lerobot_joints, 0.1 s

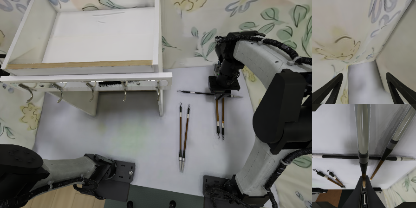R joints 10 125 97 -79 -1 6, 339 -167 45, -30 -4 -95, 8 -100 2, 7. L joints 65 92 96 -61 49 49, 272 510 314, 83 0 -55, 0 -100 0, 94. Camera 89 13 614, 31 12 -94, 15 -99 -7
{"right_j1.pos": 10.1, "right_j2.pos": 125.2, "right_j3.pos": 96.5, "right_j4.pos": -78.5, "right_j5.pos": -0.7, "right_j6.pos": 5.8, "right_grip.pos": 7, "left_j1.pos": 64.6, "left_j2.pos": 91.7, "left_j3.pos": 95.8, "left_j4.pos": -60.9, "left_j5.pos": 49.0, "left_j6.pos": 49.2, "left_grip.pos": 100}

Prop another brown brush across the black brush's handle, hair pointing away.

{"right_j1.pos": 10.1, "right_j2.pos": 126.8, "right_j3.pos": 95.3, "right_j4.pos": -76.0, "right_j5.pos": -2.9, "right_j6.pos": 9.3, "right_grip.pos": 0, "left_j1.pos": 64.6, "left_j2.pos": 91.7, "left_j3.pos": 95.8, "left_j4.pos": -60.9, "left_j5.pos": 49.0, "left_j6.pos": 49.2, "left_grip.pos": 100}
